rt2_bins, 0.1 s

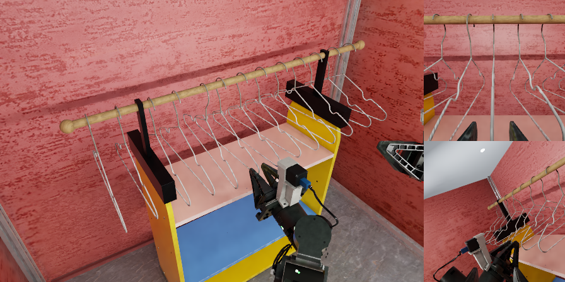R 276 -175 579, 58 73 37, 80 -40 -45, 31. L 406 34 514, 94 2 35, 2 -100 1, 29. Camera -2 351 952, 73 -37 -57, -47 -88 -3

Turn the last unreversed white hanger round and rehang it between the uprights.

0 133 139 125 123 122 114 172 118 130 126 125 131 116 172
